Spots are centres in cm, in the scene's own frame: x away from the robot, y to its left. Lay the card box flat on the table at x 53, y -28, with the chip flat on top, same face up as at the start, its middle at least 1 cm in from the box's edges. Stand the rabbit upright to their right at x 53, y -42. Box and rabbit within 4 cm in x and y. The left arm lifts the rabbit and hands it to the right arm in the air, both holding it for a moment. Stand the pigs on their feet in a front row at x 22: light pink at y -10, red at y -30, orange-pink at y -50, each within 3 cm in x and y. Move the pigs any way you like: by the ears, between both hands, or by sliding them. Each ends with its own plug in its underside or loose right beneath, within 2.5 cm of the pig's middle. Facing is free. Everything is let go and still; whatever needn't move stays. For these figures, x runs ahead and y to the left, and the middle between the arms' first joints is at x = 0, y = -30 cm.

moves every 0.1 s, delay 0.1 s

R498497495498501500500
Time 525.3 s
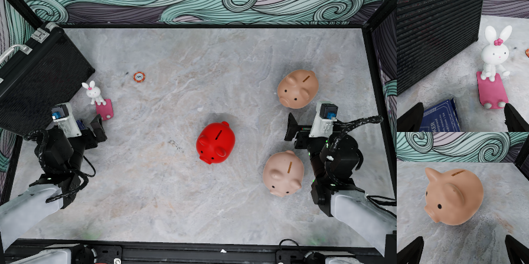C573 R573673312504541591600498497097 L408679311481551584598500521098

R495493490496502501500
R488483476491505502500
R484473465487508504500
R480468449479513505500
R481469439472518506500
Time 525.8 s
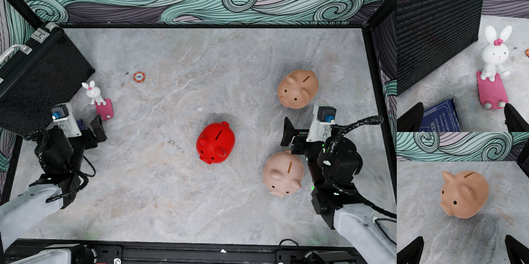C573 R566665305503545589600501497097 L408679311481551584598500521098

R481480426464521506500
R486492415459524504500
R491505409457525502500
R495505406459526500500
R501507416463526499500
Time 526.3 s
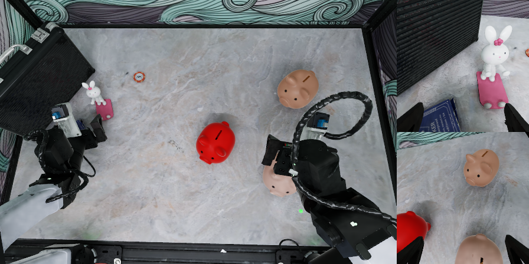C573 R547650281504575566598511481097 L408679311481551584598500521098

R507509426467525497500
R513512444475522496500
R511513457482517497500
R512512473489512498500
R510511484494507498500
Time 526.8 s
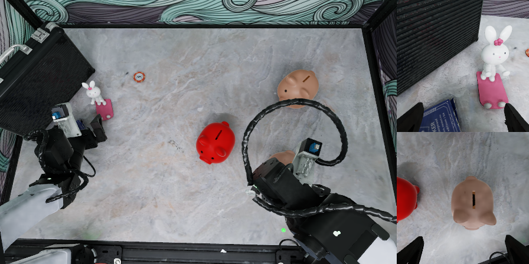C573 R545653263514591539591503460097 L408679311481551584598500521098

R509508491496504497500
R508506493497503497500
R506502495498502498500
R506502495498502497500
R506502495498501497500
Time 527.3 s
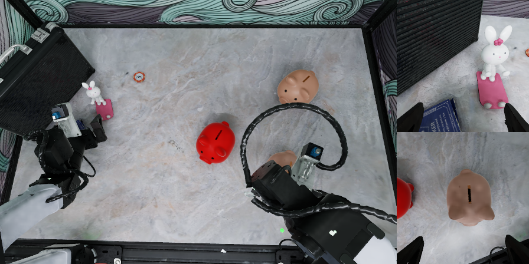C573 R546655262515592537590503457097 L408679311481551584598500521098

R507502495498501497500
R507502495498501497500
R507502495498501497500
R507502495498501497500
R507502495498501497500
R507502495498501497500
R506501495499501497500
R505501496
R504500497
R504500498
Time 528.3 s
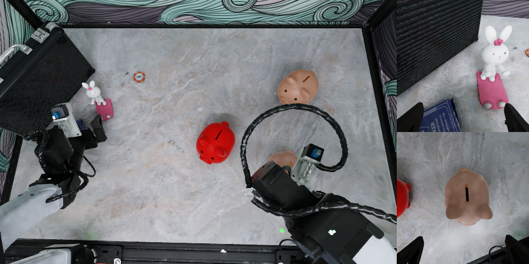C573 R546656261516592536590501456097 L408679311481551584598500521098

R503499498
R503499498
R503499499
R503499499
R503499499
R503499499
R503499499
R503499499
R502499499
R502499500
R502499500
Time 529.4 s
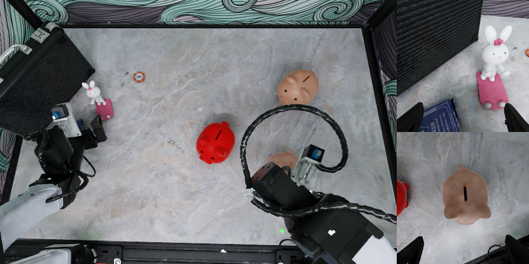C573 R547656261517592535590501456097 L408679311481551584598500521098

R502499501
R502499501
R503503503
R505507504
R507518509501499499500
R508525515
R506527518503498501500
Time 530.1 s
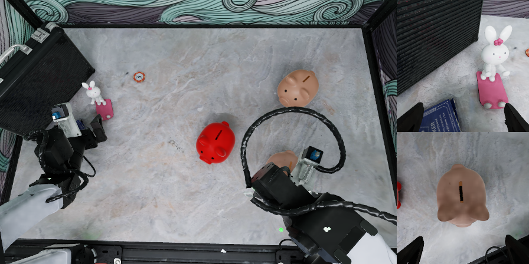C573 R550662260520592533589497455097 L408679311481551584598500521098

R501524520504497503500
R496516518504497504500
R495510515503497503500
R493505511502497503500
R494503508502497502500
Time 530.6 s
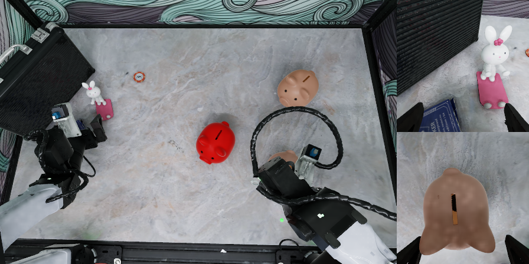C573 R552669264520592534590497456097 L408679311481551584598500521098

R495502506501498502500
R496501504
R496501504
R497501504
R497501504
R497501503
R497501503
R497501503
R497501503
R497501503
R497501502
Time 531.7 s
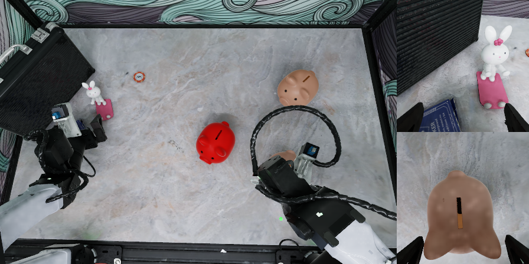C573 R551669265519592536590498457097 L408679311481551584598500521098

R497501502
R498500501
hold
hold
hold
R499500501500500501460
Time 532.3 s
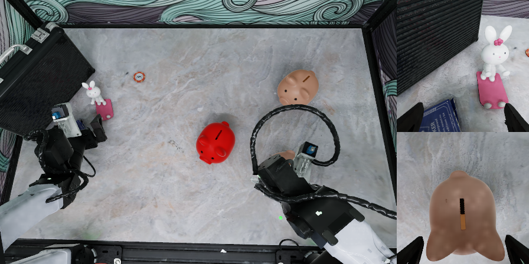C573 R551669265518592536591499458097 L408679311481551584598500521098

R499500501500500501460
R499500500500500501460
R499500500500500500460
R499500500500500500460
R500493500
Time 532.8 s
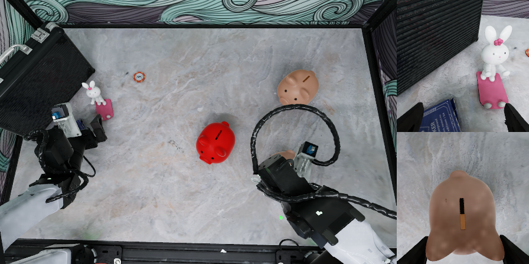C573 R551669265518592536591499458082 L408679311481551584598500521098

R500486501
R494471499
R489458499501498501490
R470463491501490501490
R455476481501483500490
R438491472499476498490
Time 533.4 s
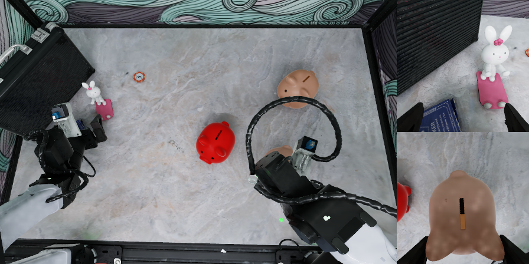C573 R544659265513592538594501465082 L408679311481551584598500521098

R431495470500474498490
R423494474501473500490
R419492478502473502490
R415492487503473504490
R411492493503471504490
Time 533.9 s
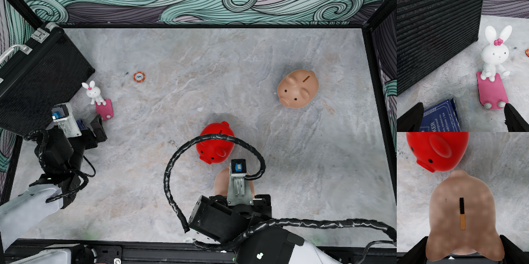C573 R515660253502593537600496505082 L408679311481551584598500521098

R410492502502468504490
R408492509502466504490
R409492517501465504490
R409492520501464504490
R413492522501465504490
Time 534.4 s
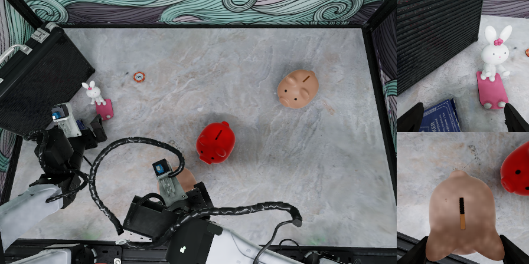C573 R481661256486593534590497543082 L408679311481551584598500521098

R419493522501466504490
R432496519501470503490
R444500514501473502490
R466511505500481500490
R482519500500488500490
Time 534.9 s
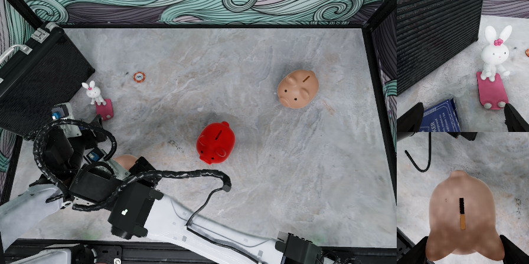C573 R452662265472592527569500572082 L408679311481551584598500521098

R492519498500494500490
R493517500500497502490
R491512501501498504490
R490510501501498504490
R491506501501499504490
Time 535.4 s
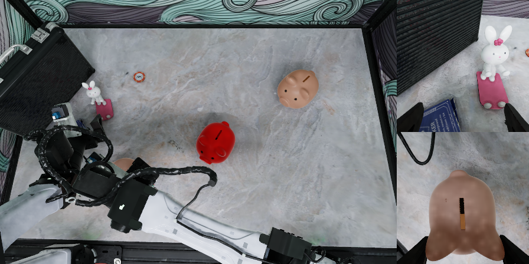C573 R451669265472593525564499577082 L408679311481551584598500521098

R495504500
R496504499
R497504499
R496504499
R496504499
R496504499
R496504499
R496504499499500501517
R497504499499500501517
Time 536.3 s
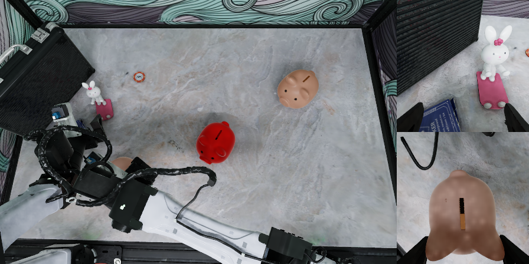C573 R450669265470592525563499577082 L408679311481551584598500521098

R497504498499500501515
R498504499
R498502499
R497501499
R498494498
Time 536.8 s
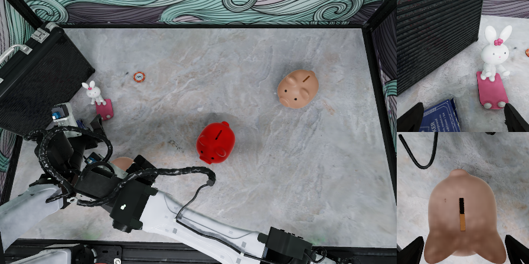C573 R450670265470592525563499577097 L408679311481551584598500521098

R500487497
R502469495
R504451493
R509445494500503502500
R518450494500507501500
R537466497499521499500
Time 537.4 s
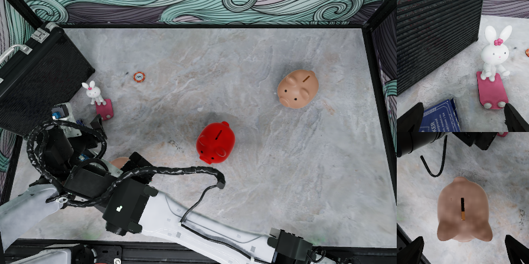C573 R451660265470592525564500577097 L408679311481551584598500521098

R548471502500534500500
R557474508501545501500
R561478511502551501500
R561482513503554501500
R563485515503556501500
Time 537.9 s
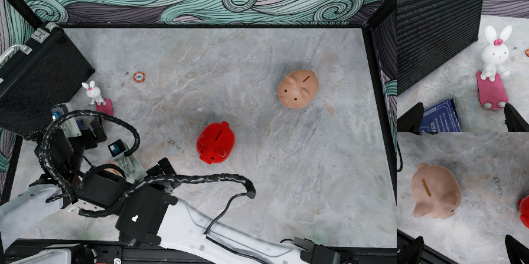C573 R466655265484593533589499546097 L408679311481551584598500521098

R561486515504556501500
R558485514504556501500
R553484514504551500500
R551484513504547500500
R547483521505540500500
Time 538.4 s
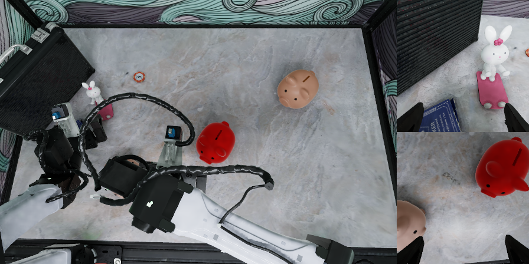C573 R485654270507593535599499484097 L408679311481551584598500521098

R545485528504534499500
R538492532504527498500
R530500532504522498500
R520508521503514496500
R512511513502508496500
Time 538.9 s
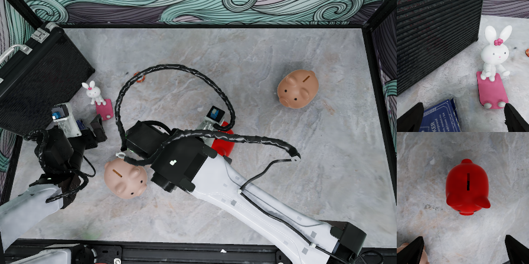C573 R499654282519593531584501446097 L408679311481551584598500521098

R507507506502503496500
R506503503502502497500
R505501502502501497500
R505500501502501496500
R506499501502501496500
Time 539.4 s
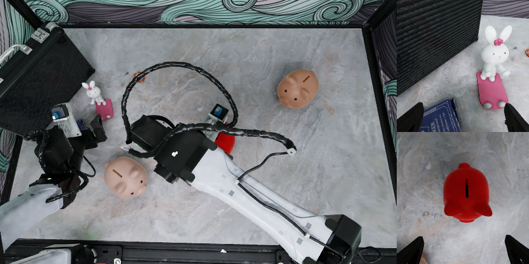C573 R499656283519593531583501445097 L408679311481551584598500521098

R506499501502501496500
R506499501502501496500
R506499501502501496500
R507499501502502496500
R507499501502502496500
R506499500501501496500
R506499500501501496500
R506499500501501496500
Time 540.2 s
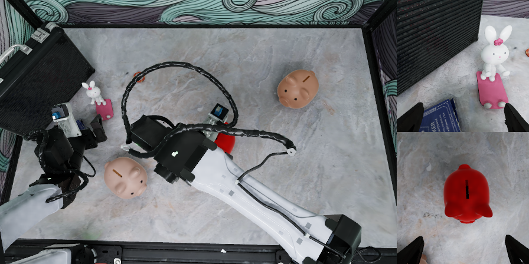C573 R499656283520593532583502444097 L408679311481551584598500521098

R506499500501501496500
R506499500501501496500
R506499500501501497500
R505500500500501497500
R504500499
R503500499
R503500499
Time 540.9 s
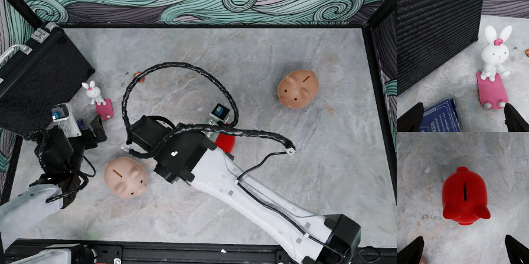C573 R500656283522592533583500444097 L408679311482551584598500521098

R502499500
R502499500
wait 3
R503503501
R504507504
R507519508
R509529513
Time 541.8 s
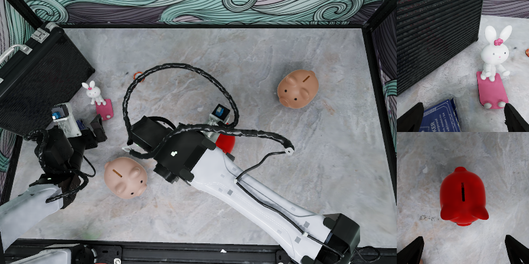C573 R501657283523592532583498444097 L408679311482551584598500521098

R508531516
R504525517503499503500
R498515514504498504500
R496509511503498504500
R495502509503498504500
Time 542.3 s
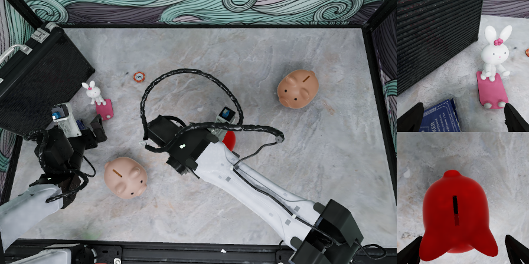C573 R505669287526592530582496442097 L408679311482551584598500521098

R497500506502498503500
R499500504502498502500
R499499502
R499498502
R499496502
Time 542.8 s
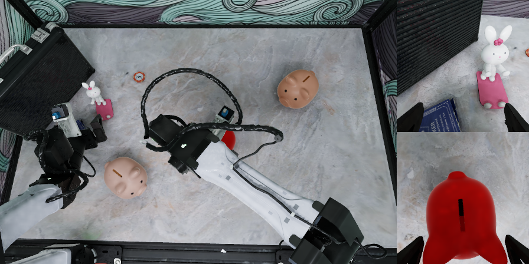C573 R505670288525592531582498443097 L408679311482551584598500521098

R499496502
R500496502
R500496502
R500496502
R500496502
R500496502
R500495501
R500495501
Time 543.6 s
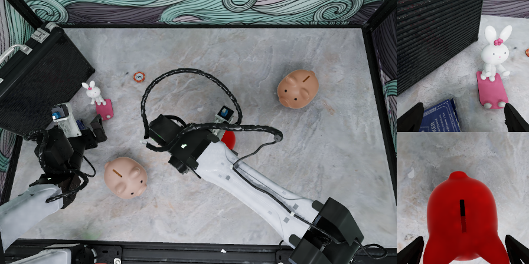C573 R505671288524592532582498443097 L408679311482551584598500521098

R499494501
R499494501
R499493501
R499493501
R499493501
R499493501
R500493501
R499493501
R499494501
R499496500
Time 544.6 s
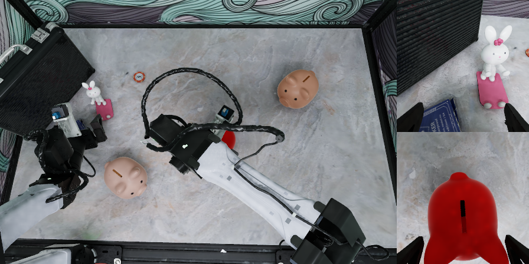C573 R505670288524592532583498444097 L408679311482551584598500521098

R500497500
R499497500
R499497500500500501460
R499497500500500501460
R499497500500500501460
R499497500500500501460
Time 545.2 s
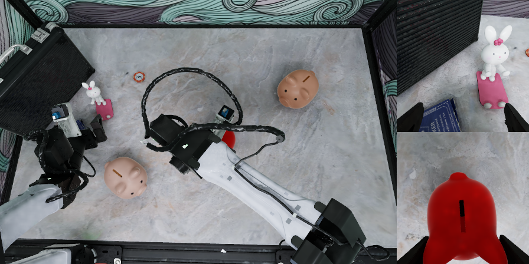C573 R505670288524592532583498444083 L408679311482551584598500521098

R499497500500500501460
R499491500
R499484500
R497471497
R496460493
R492467475500496500490
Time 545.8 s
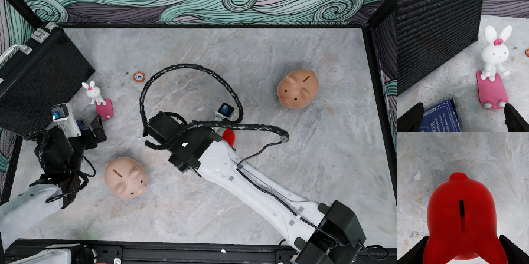C573 R504664289522592533583500444082 L408679311482551584598500521098

R489478459499492499490
R483493441498488498490
R479502434498486498490
R482511443498489498490
R485516454499492499490
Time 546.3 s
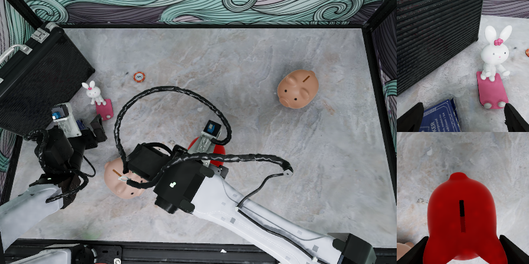C573 R497658272517592536591500458082 L408679311482551584598500521098

R491521474
R496526488
R497523497501502502490
R496519499501502503490
R494514500501502503490
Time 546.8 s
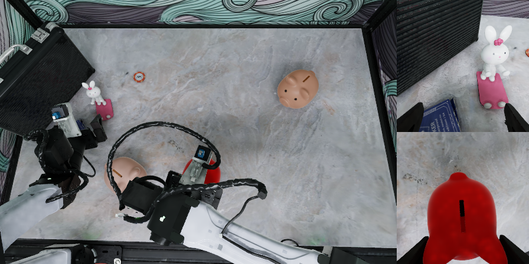C573 R495667263518592536593497463082 L408679311482551584598500521098

R495513500501502503490
R497510499
R498508498
R498505498
R498504498
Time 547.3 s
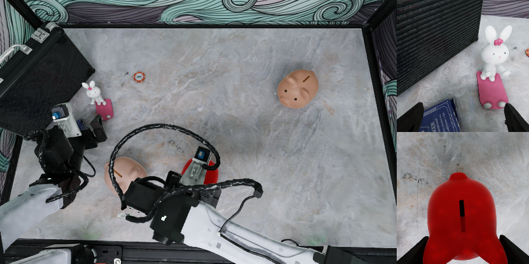C573 R494669263516592537593499463082 L408679311482551584598500521098

R499504498
R500504498
R501504498
R501503498
R500502499
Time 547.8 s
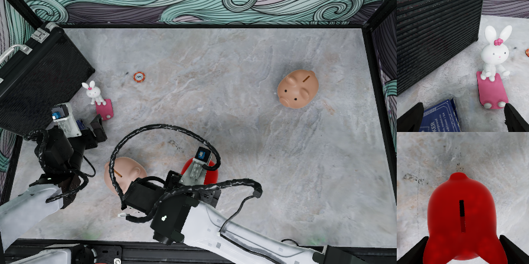C573 R494670263516592537592500462082 L408679311482551584598500521098

R500502499
R500502499
R500502499
R500502499
R500502499
R500502499
R500502499
R500502499
R500502499
R500502499
R500502499
R500502499
R500502499
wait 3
R500501499499500499516
R500501499499500499516
R500501499499500499515
hold
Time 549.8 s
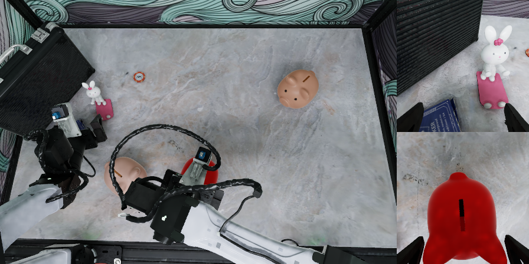C573 R494670263516592537592500461096 L408679311482551584598500521098

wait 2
R499495498
R499489497
R497472494
R497459492
R503454495
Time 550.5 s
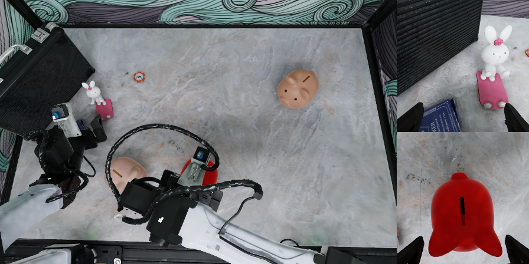C573 R492664262515592537592501462097 L408679311482551584598500521098

R512457499499502498500
R532473515498505497500
R545482530499508497500
R557488547499511498500
R561488553500511500500
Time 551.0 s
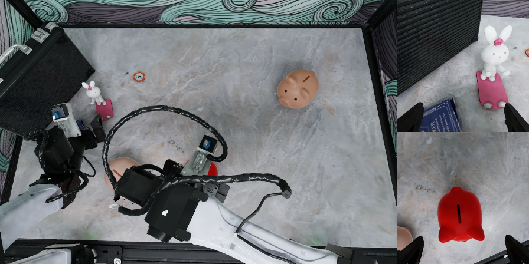C573 R498655268519592535590499455097 L408679311482551584598500521098

R559488554500509501500
R556490554501507502500
R552490555502506502500
R552491554502506502500
R550490555502506502500
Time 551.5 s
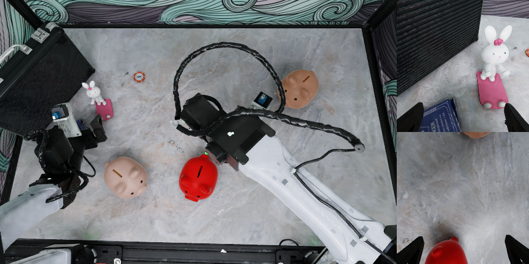C573 R527653292528592529578496437097 L408679311482551584598500521098

R549490558502506503500
R547493561502506503500
R548498560501506502500
R543500555501505501500
R540501550501505501500
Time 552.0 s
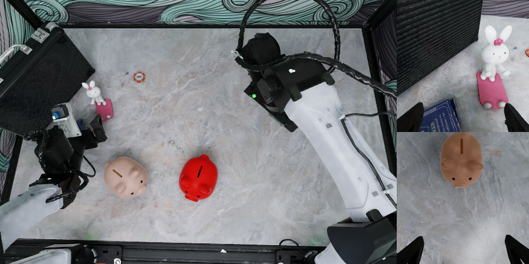C573 R547651313530592526568499426097 L408679311482551584598500521098

R531506537
R525511528500501501500
R515512517
R507510515501498502500
R501504512502497502500
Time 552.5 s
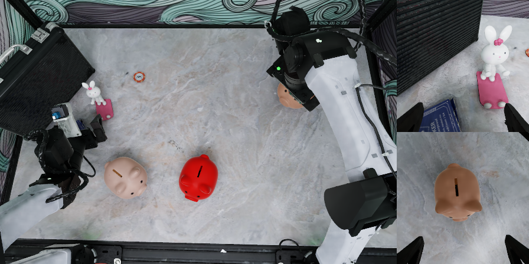C573 R560655324533592522563496422097 L408679311482551584598500521098

R500501510503497502500
R499501508502498501500
R499501507502498501500
R500501506
R500501506
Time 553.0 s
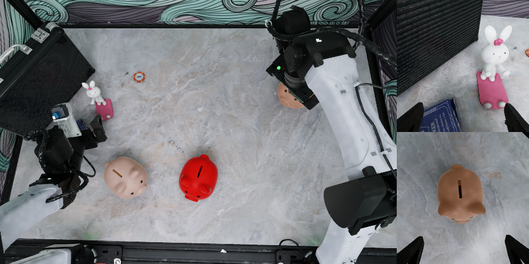C573 R560655325532592523564497423097 L408679311482551584598500521098

R501501506
R500501506
R501501506
R500501506
R500501506
R501501506
R501501506
R501501506
R500501506
R500501506
R499501505
R500501504
R501501502
R501501501
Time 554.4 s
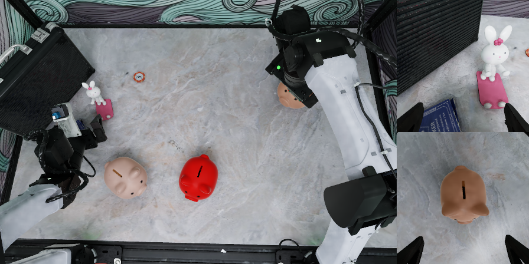C573 R560655326531592525565498424097 L408679311482551584598500521098

hold
R501501501
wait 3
R504505502
R506509504
R511520506
R514530509
R513533510
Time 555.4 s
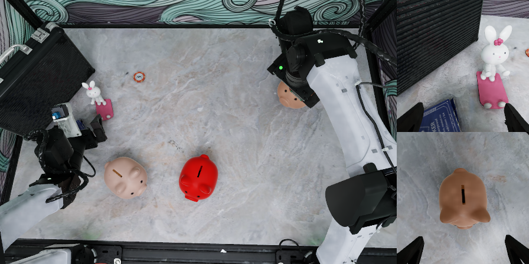C573 R562659327531592524565498424097 L408679311482551584598500521098

R510530513
R505521512
R502514510503499501500
R500507506
R500503503
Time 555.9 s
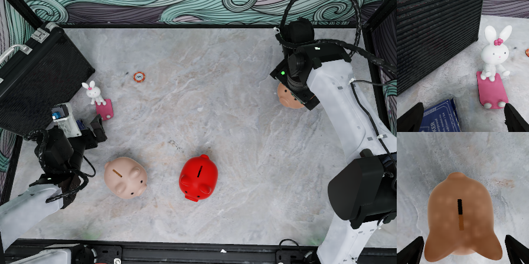C573 R566669330531592524565498424097 L408679311482551584598500521098

hold
hold
hold
hold
hold
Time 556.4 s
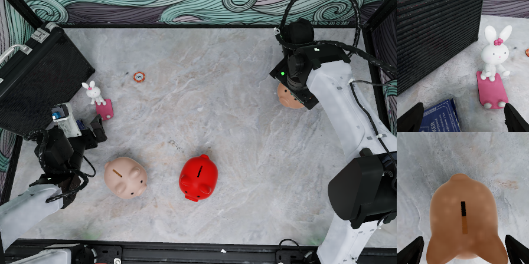C573 R566669331530592525565499424097 L408679311482551584598500521098

hold
R500498500
R500498500
R500497500500500500460
R500498500500500500460
